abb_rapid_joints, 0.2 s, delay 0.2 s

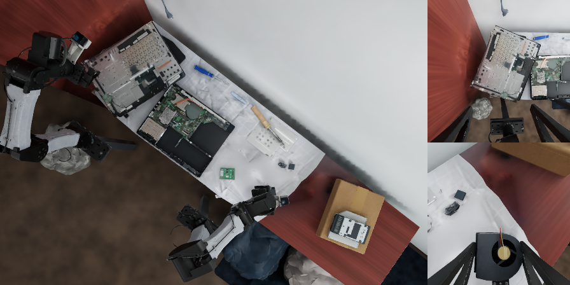R joints -24 77 32 -7 12 17, 278 -472 57, 45 -43 -78, -70 -71 -2, 73. L joints 14 77 97 -85 6 12, 271 356 302, 43 0 -90, 0 -100 0, 94. Camera 282 -170 1265, 3 2 -100, 59 -81 0
T_ROB_R: MoveAbsJ [-24.1,77.2,31.6,-7.5,12.2,16.6], vmax, fine, tool0;
T_ROB_R: g_MoveTo 73.3;
T_ROB_L: MoveAbsJ [13.6,77.4,97.1,-85.0,6.3,12.2], vmax, fine, tool0;
T_ROB_L: g_MoveTo 94.0;

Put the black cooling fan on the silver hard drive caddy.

T_ROB_R: MoveAbsJ [-37.0,84.9,55.5,-23.9,6.4,8.8], vmax, fine, tool0;
T_ROB_R: g_MoveTo 53.0;
T_ROB_L: g_MoveTo 94.6;
